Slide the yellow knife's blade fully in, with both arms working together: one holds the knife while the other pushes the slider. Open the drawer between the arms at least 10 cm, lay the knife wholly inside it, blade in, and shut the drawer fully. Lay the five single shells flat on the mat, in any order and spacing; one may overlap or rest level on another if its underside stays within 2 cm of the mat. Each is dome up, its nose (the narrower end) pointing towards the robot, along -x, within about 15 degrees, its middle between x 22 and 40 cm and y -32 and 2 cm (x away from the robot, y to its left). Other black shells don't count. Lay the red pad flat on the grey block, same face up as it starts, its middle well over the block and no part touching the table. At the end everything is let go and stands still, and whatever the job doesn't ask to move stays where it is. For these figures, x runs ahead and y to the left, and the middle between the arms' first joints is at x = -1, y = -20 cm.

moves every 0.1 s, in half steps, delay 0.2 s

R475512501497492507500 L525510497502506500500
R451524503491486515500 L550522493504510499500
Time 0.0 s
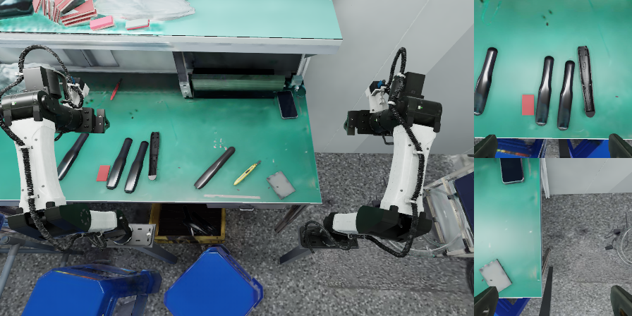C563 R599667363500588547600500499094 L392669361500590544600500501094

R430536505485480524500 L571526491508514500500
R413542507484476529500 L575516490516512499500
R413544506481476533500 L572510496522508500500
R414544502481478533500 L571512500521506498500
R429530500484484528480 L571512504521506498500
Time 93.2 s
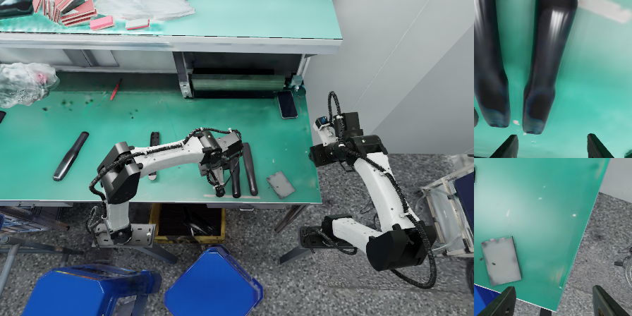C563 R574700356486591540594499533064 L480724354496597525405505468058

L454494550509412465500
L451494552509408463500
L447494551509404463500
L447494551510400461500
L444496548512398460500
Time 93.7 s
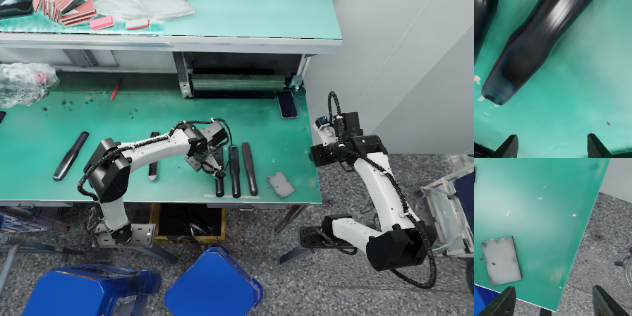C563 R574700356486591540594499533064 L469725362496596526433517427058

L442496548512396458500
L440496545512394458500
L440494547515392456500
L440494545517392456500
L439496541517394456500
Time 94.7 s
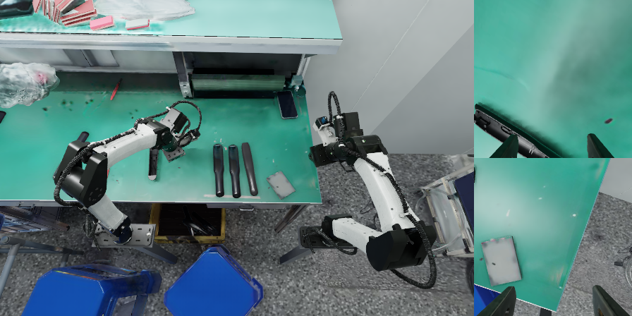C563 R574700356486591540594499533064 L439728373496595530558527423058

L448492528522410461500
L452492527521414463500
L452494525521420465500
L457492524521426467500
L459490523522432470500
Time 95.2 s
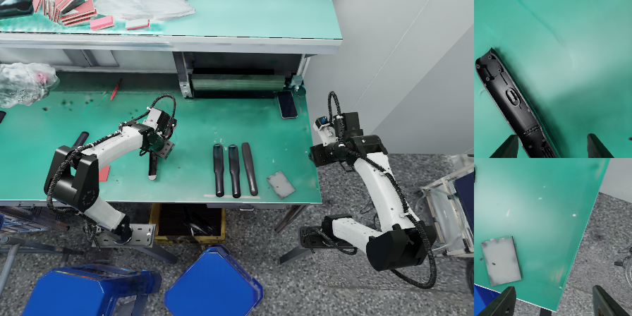C563 R574700356486591540594499533064 L428729375495594533590518460058

L465490522522438472500
L471490521521446476500
L475488524520454480500
L481488523518464483500
L486488522517472487500
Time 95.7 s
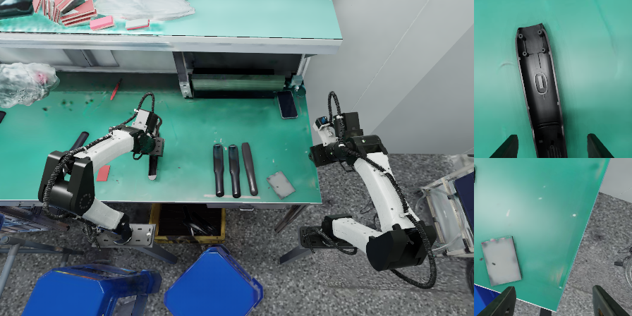C563 R574700356486591540594499533064 L420730375495593536600507498058

L492488521516480489500
L497488518516486491500
L497488518514488492500
L496486520513490494500
L496486520513490494500
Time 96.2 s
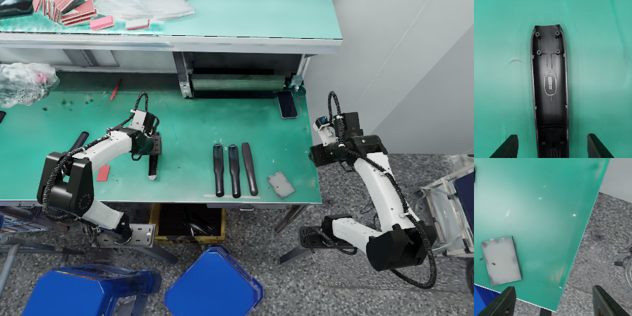C563 R574700356486591540594499533064 L419730375495593537600503506059

L497488518513492496500
L498492512509496498500
L498496508
L499500504
hold
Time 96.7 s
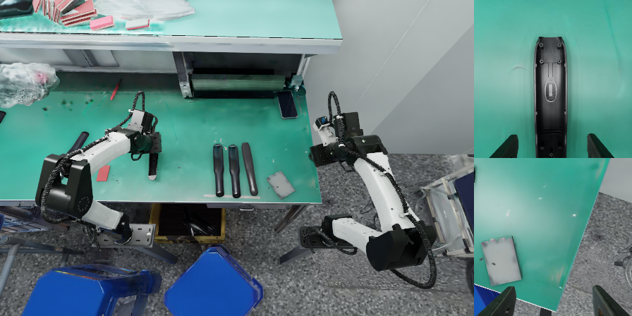C563 R574700356486591540594499533064 L419729378496591541600500510059

hold
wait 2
L498520502
L497536506
L497546507
L496544509
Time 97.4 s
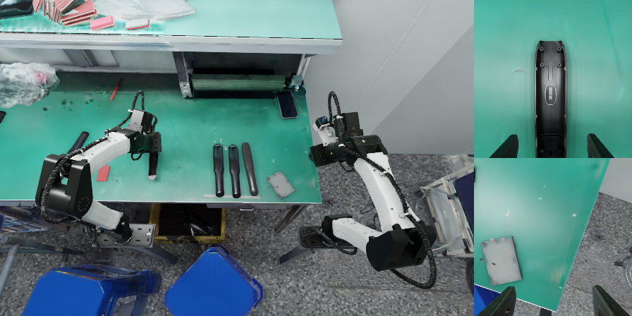C563 R574700356486591540594499533064 L418729378496590543599500510059

L498540508
L501534506
L501534504
L500536502
L500532500
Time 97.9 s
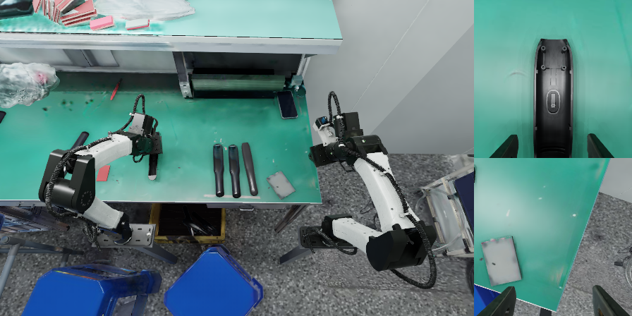C563 R574700356486591540594499533064 L418734379496590543599499511059

L500530500
L500532500
L500530498
L500526498
L500520498
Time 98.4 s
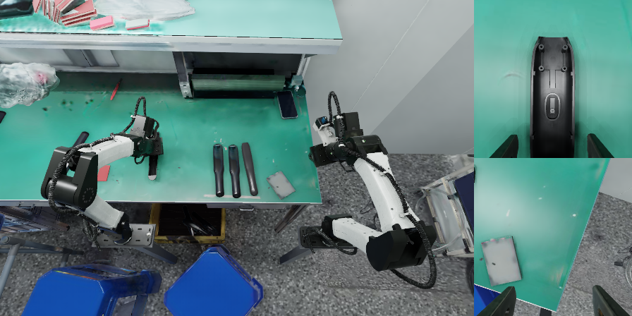C563 R574700356486591540594499533064 L418737380496590544599499511059

L500518498
L498518498
L499518496495504503500
L499516496
L501508496
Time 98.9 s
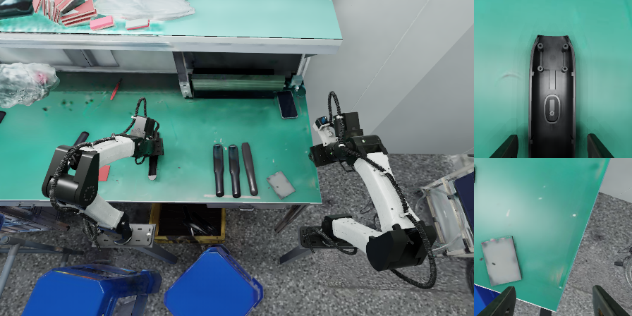C563 R574700356486591540594499533064 L418739380496590543599499511059

L500504498
hold
hold
L500502500500500500463
L500500500500500500463
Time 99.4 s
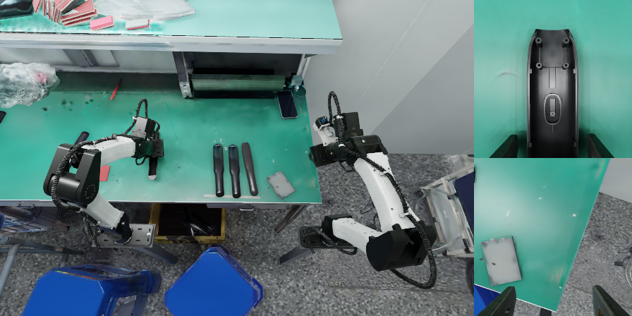C563 R574700356486591540594499533064 L418740379495591542600500510059

L500500500500500500481
L498500498498500500486
L500500498498500500486
L500500498498500500486
L498482498
L498464498
L498438498
L498412498
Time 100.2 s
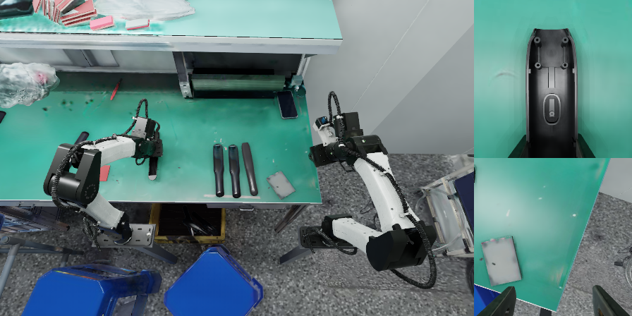C563 R574700356486591540594499533064 L418740379496591542600500509037

R473502501499502514500 L504396501503498496490
R446504504496504530500 L510396502505498495490
R420504505494508544500 L529418496502500480490
R403506506492510551500 L547436491499502465490
R397510506491512557500 L565444490499502451490
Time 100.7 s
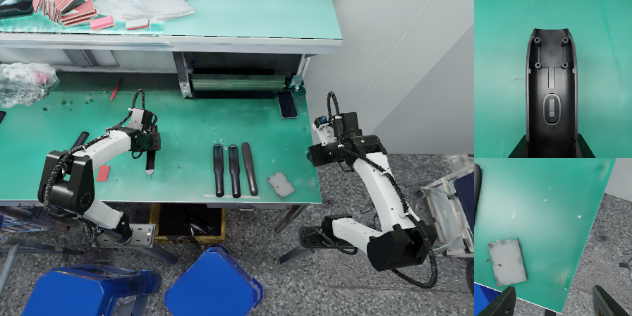C563 R571699356482590540594504533064 L419728381497590543600499509037

R396510508490512559500 L576440496503500444490
R396506510490514561500 L581434502506500440490
R393500514490514561500 L584428506508500436490
R391496513492514562500 L588426511511500435490
R391494515492512564500 L591424516513500433490
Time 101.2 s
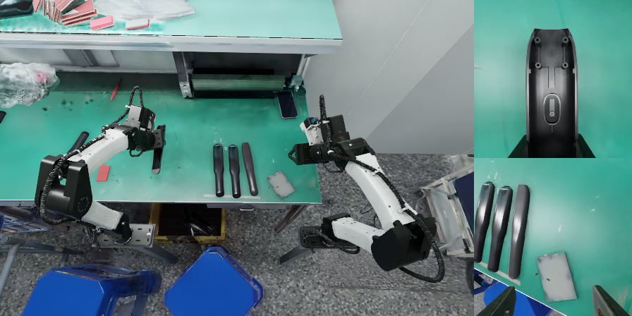C563 R554702356458583537590533527064 L429724378520590539596475507037

R393492516492512564500 L591426516513500433490
R395488518492512564500 L591432512511502433490
R393484518494512564500 L592434508511502433490
R393480518496512564500 L594432510511504431490
R394476520496512564500 L598428509513504431490
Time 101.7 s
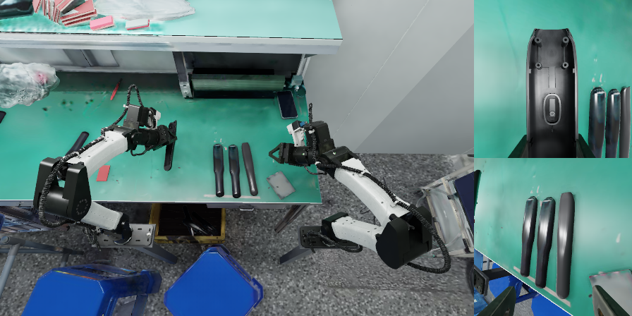C563 R536704357437568537577562517064 L442718380549577541582444509036

R396472522497514567500 L598426511515506432490
R396468522497514567500 L598426511513506431490
R396464521499514567500 L593428512513506431490
R400458523501514567500 L593434512511506431490
R405452526503518568500 L590434509513506431490
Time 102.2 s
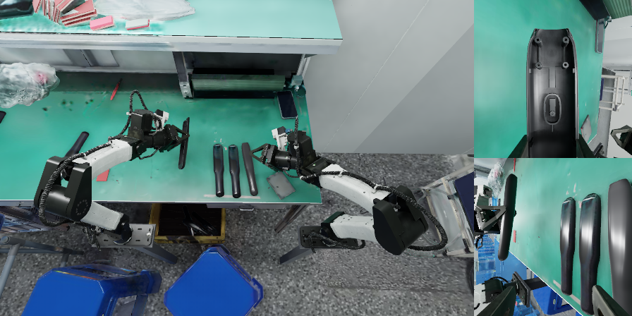C563 R517708357421549537554584507064 L456714380572555543558419507036

R438450525506516554500 L568436509512506447490
R447444522506516552500 L561428510516506450490
R453444521507514548500 L557424509517506452490
R451460519505514546500 L556436503515506454490
R461466511503510535500 L545448497511506463490
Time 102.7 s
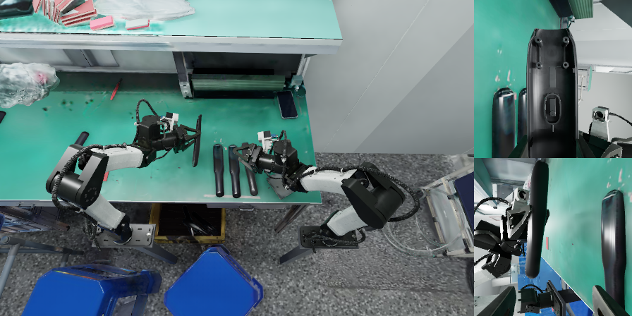C563 R502707359412527540530596501064 L468711382584531544532405507036

R469458512506510534500 L537446497512506468490
R475452513508510532500 L533444498514504470490
R473458513506508530500 L533452496512506472490
R475462511505508527500 L531458496509504475490
R475458513507508528500 L527460495509504477490
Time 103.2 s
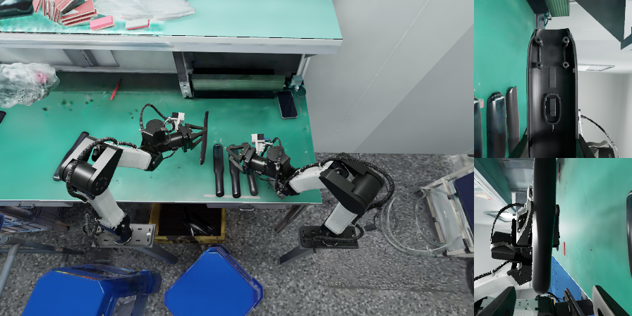C563 R495708360411515544515599498064 L475707382589515543514401504036

R475456513507506528500 L525460497510502478490
R475460511507506526500 L523460498510502478490
R480462510508506524500 L520464500508502479490
R486462509506504520500 L515462499509500483490
R490464508507504516500 L513462498509500487490
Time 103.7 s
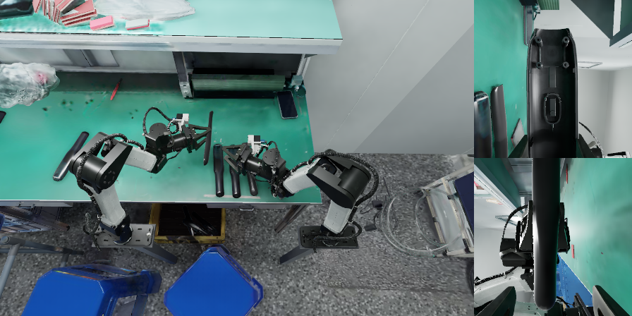C563 R491708360411509546508600497064 L478707382591508542507400504036

R494464509508504514500 L510464500510500490490
R495468507508504514500 L508468500508500491490
R495470507506504511500 L508468500508500491490
R495470505506502511500 L508470500508500491490
R495476505504502509500 L508472502507500493490
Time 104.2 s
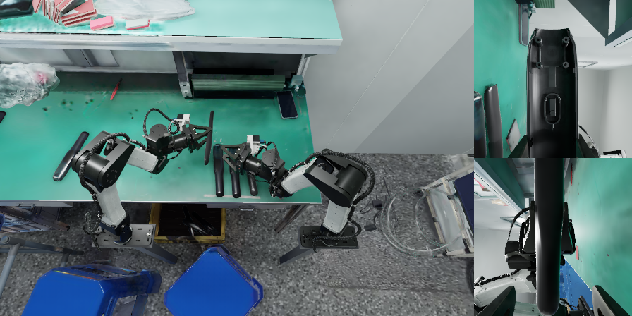C563 R491706361412505547505600497064 L479706382591505542504400503036

R497484504505500507500 L506478503507500495490
R498494502 L504484503
L501488504
L501490504
L502492502
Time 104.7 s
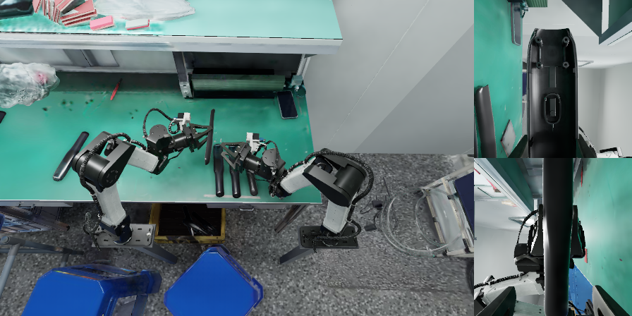C563 R490703362412500548500600500064 L480703381591501542501400501036

L502494502
hold
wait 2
R484502507
R469502514
R459502521
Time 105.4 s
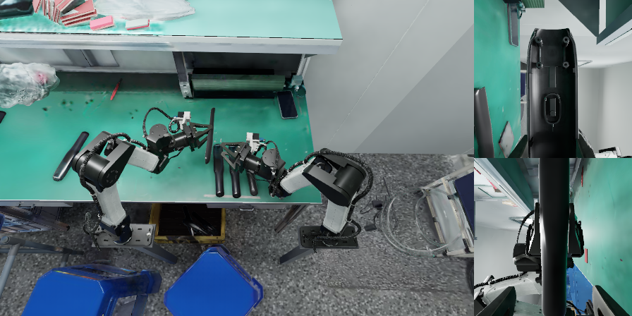C563 R490703362412499548500600500064 L480702382591500542500400499036

R462508519
R472516517495502493500
R479524514493502493500
R481526513494502491500
R484526511494502491500
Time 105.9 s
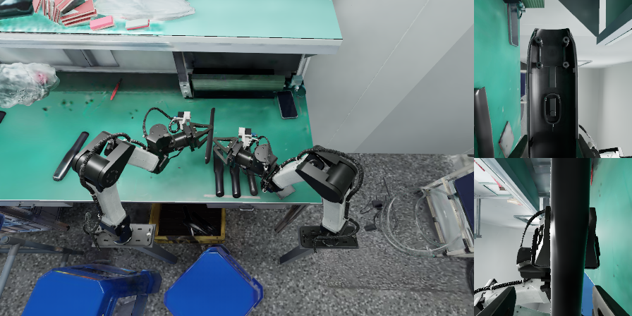C563 R482700365412495546496600503064 L480702382591500542500400499036

R484524511493502493500
R484522509493502493500
R484524511493502493500
R488524508493502493500
R493524507493502493500
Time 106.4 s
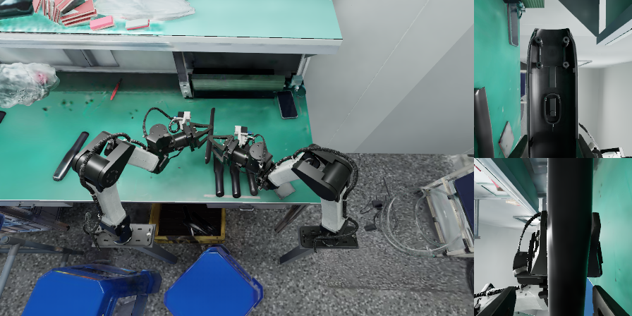C563 R479700367412496547497600503064 L480702382591500542500400499036

R497524504493502493500
R500524502493502493500
R500522502493502493500
R500522502493502493500
R500520502495502493500
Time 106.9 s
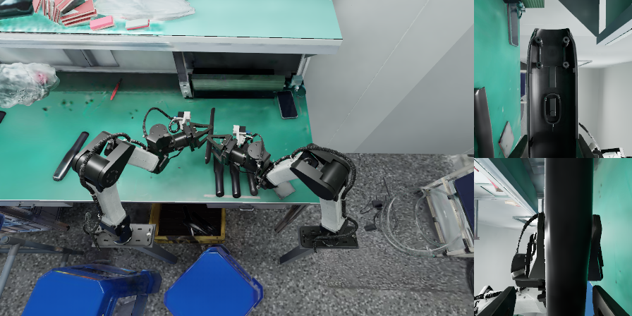C563 R478700368412496547497600502064 L480702382591500542500400499036

R500514502497502495460
R500508502498500498460
R500502500500500498472
R500500500500500500485
R500500500500500500485
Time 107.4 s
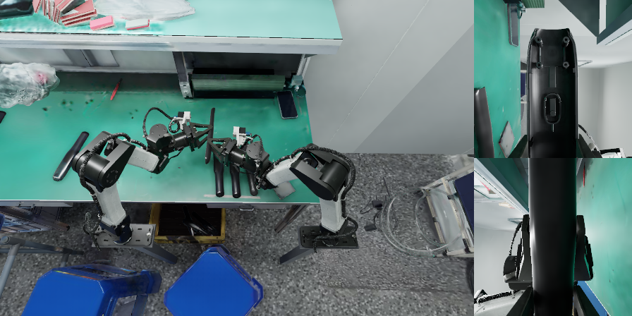C563 R478703368412500548500600500032 L480702382591500542501400499036

R500500500500500500485
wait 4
L500500500500500500527
L500500500500500500527
L500500500500500500519
R500496500
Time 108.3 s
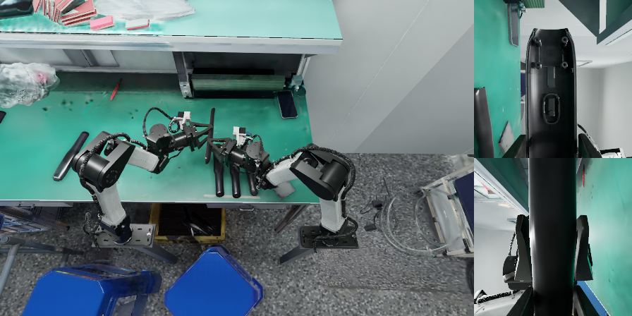C563 R478703368412501548500600499032 L480702382591500542501400499052

R500494500
R500494500
R500494500 L481502492
R500494500 L465502483
R500494500 L448504474
R500494500 L433510467
R500494500 L434512465
R500494500 L438508461
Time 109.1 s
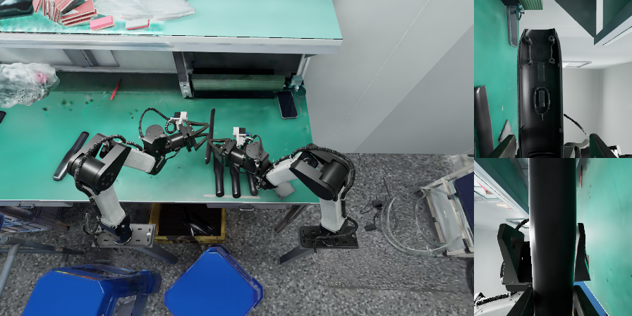C563 R478704368412501548501600499032 L474701380590501543501400500062

R497502493503500484490 L433506467493496497500
R494512487502500468490 L424506471483486495500
R494520480501500453490 L413508477473478491500
R496514477502500445490 L410514480463474491500
R500508478505500444490 L407530484453470491500
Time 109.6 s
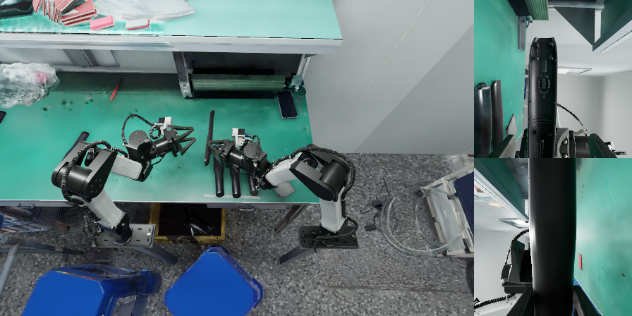C563 R477707367412508547509600498032 L462701376587501548500400503062

R504518478504500440490 L407540486447468490500
R510532478500502435490 L407550486443466489500
R515540476499502433490 L405558488441466489500
R519538475499502433490 L405562486439466490500
R521534476501502433490 L405566484437466488500
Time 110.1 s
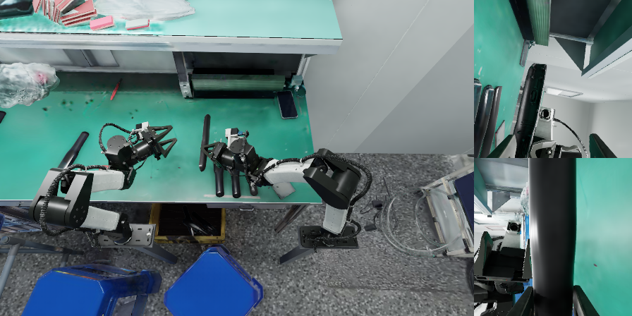C563 R473709363418534547538592500032 L445698375577505564492402518062

R525530474501502433490 L408570480435466487500
R527532475501502433490 L409574478436466485500
R532540474499502431490 L411574477436466485500
R534556474498502426490 L412566479438466484500
R538572475497502422490 L414556481440468482500
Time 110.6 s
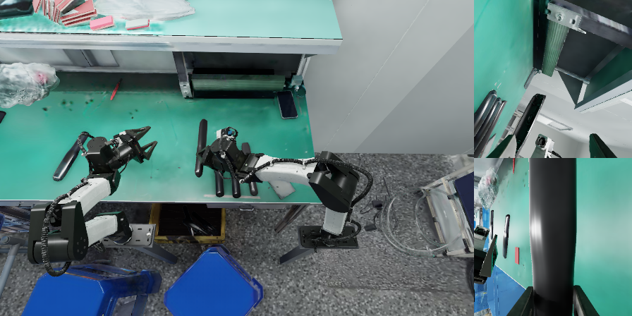C563 R470710359433557547565576502032 L425701374560520578481409538062

R544578472495502420490 L414548481444468483500
R548574473495502420490 L415548477446468483500
R552564473497504422490 L419548474446470483500
R554558472497504422490 L420548472448470484500
R559558471497504420490 L419550474450468484500
